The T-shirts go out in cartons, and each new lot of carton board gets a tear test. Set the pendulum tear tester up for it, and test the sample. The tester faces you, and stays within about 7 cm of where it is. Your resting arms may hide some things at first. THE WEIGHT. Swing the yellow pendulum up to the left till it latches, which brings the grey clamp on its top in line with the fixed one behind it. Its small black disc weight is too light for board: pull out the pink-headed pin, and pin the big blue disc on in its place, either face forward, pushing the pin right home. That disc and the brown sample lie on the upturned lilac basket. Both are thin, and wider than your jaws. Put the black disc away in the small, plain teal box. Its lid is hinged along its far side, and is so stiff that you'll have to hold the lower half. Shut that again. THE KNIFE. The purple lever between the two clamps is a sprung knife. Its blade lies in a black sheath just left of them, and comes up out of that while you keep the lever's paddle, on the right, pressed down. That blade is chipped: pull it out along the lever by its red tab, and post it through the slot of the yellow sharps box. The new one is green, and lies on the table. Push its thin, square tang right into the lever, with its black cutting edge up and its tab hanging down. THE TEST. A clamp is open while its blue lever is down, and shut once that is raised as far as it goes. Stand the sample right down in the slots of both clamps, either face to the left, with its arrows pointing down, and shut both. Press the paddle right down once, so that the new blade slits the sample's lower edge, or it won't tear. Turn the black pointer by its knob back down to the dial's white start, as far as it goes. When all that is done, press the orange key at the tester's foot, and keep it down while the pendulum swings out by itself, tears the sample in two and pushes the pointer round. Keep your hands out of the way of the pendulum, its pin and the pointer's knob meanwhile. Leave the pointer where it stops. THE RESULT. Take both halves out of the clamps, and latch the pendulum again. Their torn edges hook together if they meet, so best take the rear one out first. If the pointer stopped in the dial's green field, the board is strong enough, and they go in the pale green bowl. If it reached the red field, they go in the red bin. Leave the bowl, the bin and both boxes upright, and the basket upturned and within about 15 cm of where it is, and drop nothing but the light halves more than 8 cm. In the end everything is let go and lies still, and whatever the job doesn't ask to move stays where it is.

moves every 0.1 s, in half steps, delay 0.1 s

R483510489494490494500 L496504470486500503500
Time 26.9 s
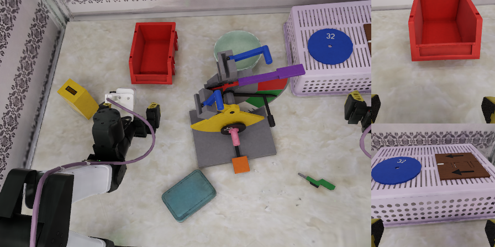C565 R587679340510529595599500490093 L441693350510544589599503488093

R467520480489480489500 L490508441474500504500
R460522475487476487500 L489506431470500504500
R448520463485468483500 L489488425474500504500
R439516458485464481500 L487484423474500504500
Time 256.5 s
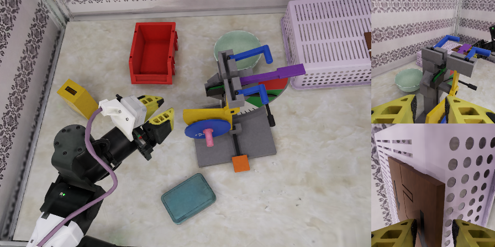C565 R606693365502556583501583444032 L473642320574509567567498426026

R492524468488498505500
R492524476490498505500
R493522482490498503500
R493522482490498503500
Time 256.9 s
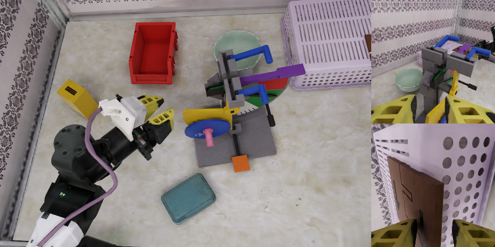C565 R606693363501557582501582443032 L473642320574509567567498426026

R495522484490498503500
R495522486492498503500
R495522486492498503500
R495522486490500503500
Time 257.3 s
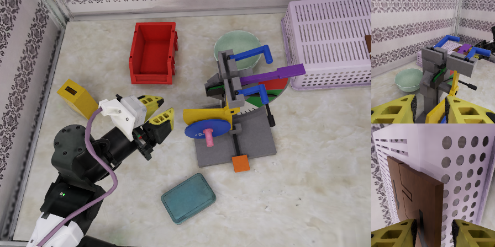C565 R606693363501557582500582443032 L473642320574509567567498426026

R495522488490500503500
R495522488492500503500
R495502492496498500500
R496480496500496500500
R498478498500498500516
R500476502502498500516
R501474508504498498526
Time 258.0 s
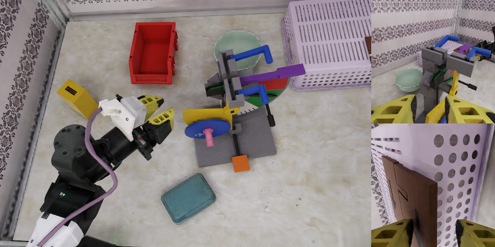C565 R606694361500560580499580440043 L473642320574509567567498426026

R503466514508498495518
R503460520512498495532
R504450524516498493523
R498428538532488494500
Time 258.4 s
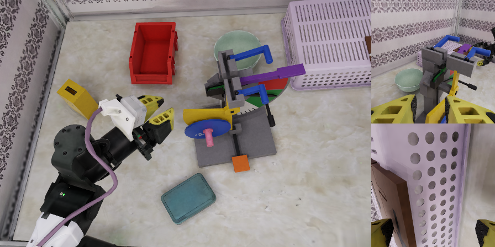C565 R605697358499565576497576435081 L473642320574509567567498426026

R493404553552478493493
R491394553564468492492
R491386553574462491495
R493384549576458491500
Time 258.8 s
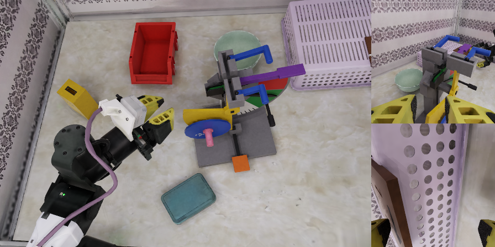C565 R604697357491561579498579439080 L473642320574509567567498426026

R493386547578458491500
R494398538576458491500
R494414530572460491500
R496422524568464492495
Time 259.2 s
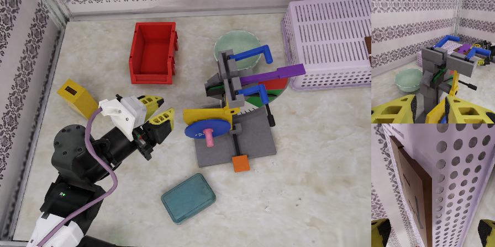C565 R605693358477543587500590456080 L473642320574509567567498426026

R498420524565466490495
R497422522563468490489
R497424518561470490492
R497428514561470490486
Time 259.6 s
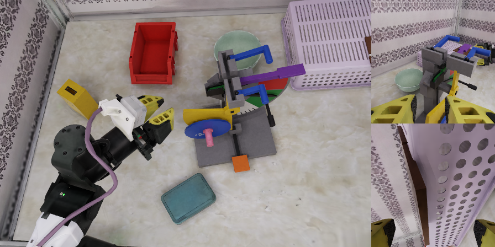C565 R605693358465529589501595470070 L473642320574509567567498426026

R495428510561468490490
R499436512551478489494
R501438516543486487500
R505438522537492484500
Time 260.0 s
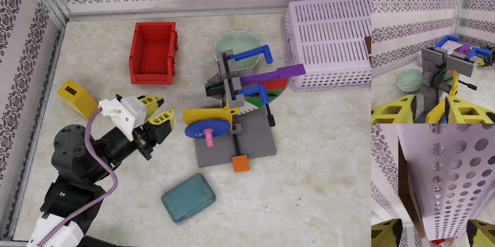C565 R605694357457517588498598480059 L473642320574509567567498426026

R507446522531496484500
R512454523527498484500
R516460523525500484500
R518464525523502486500
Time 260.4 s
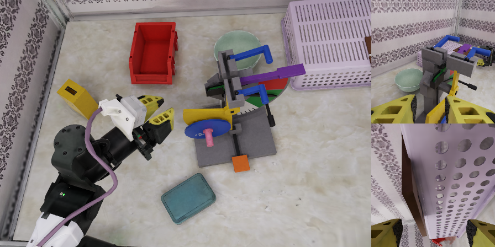C565 R605694357456516588498598481059 L473642320574509567567498426026

R518462525523502484500
R516458525525500484500
R516454525525500484500
R516454527525500484500
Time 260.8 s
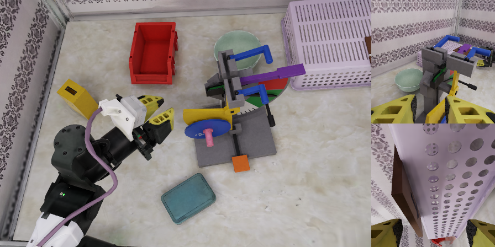C565 R605695357456516588497598480059 L473642320574509567567498426026

R516454527525500484500
R514452527525500484500
R514454523525500484500
R509460517523500486500
R505468510519500489500
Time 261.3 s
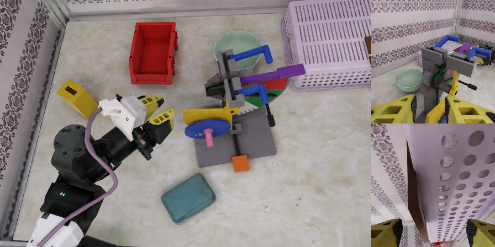C565 R607693359456514589499599484059 L473642320574509567567498426026

R502476506513500491500
R500480504510500493500
R500486502508500495500
R500488502506500496500
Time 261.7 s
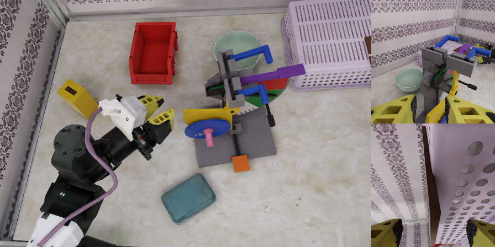C565 R607691360457511590503599489059 L473642320574509567567498426026

R500492502
hold
hold
hold
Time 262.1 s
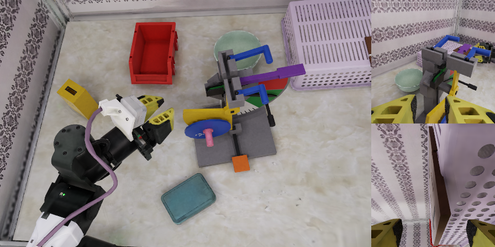C565 R607690360457509590504600491059 L473642320574509567567498426026

R496500504500500500490
R494502506502500502490
R493504510504500502485
R493506510504500504490
R493512512503502508485
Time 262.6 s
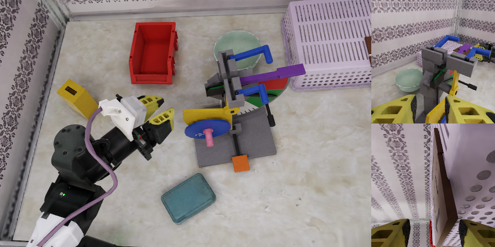C565 R608689361457508590505600494042 L473642320574509567567498426026

R489510513503500508490
R489508511503500508494
R492504507500500506500
R494504504498502506500
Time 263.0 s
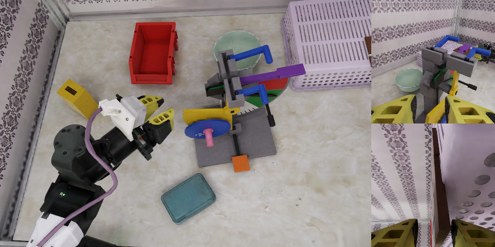C565 R607690362457505590504600496030 L473642320574509567567498426026

R496504502498502506500
R496506502496502506500
R494508502496500506500
R494510502496500504500
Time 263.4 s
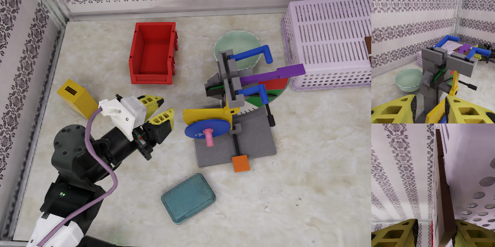C565 R607689363457504590504600497030 L473642320574509567567498426026

R496508500
R498506500
hold
hold
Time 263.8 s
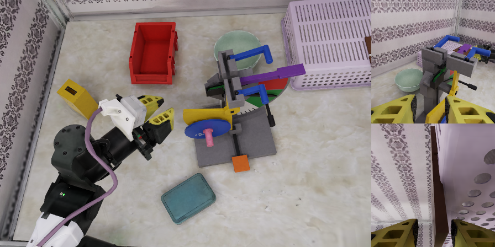C565 R606690363457504590502600496030 L473642320574509567567498426026

R500502500498500500470
R500502500500500500470
R500502500500500500489
R500502500498500500495
